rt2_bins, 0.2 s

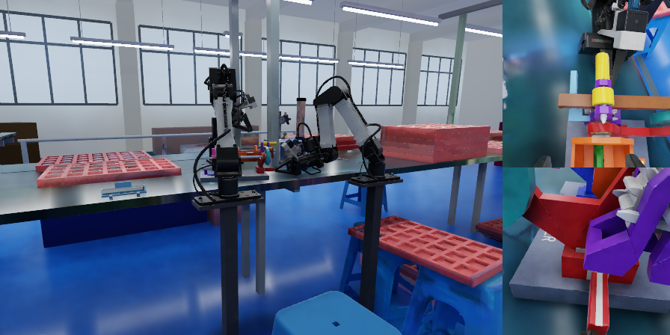R 273 -23 32, 24 94 -23, 97 -22 10, 0. L 355 72 202, -26 -69 -67, -96 26 11, 44. Camera -882 649 288, 89 -42 -18, -43 -90 0

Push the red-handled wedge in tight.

0 128 128 128 127 128 128 255 128 128 128 128 128 128 133
